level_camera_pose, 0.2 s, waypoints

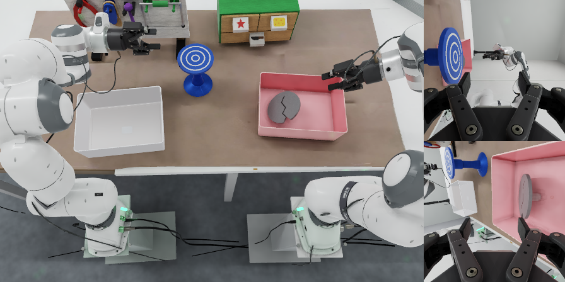R 377 877 571, -82 56 7, 56 83 -6, 70. L -197 840 725, 100 -1 -1, -1 -100 0, 70. Camera 1110, -1 92 38, 100 1 0
R594719393418556507556583494070 L451710431600499499499400500070

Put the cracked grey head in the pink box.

R594719393417556507556583495070 L451710432600499499499400500070
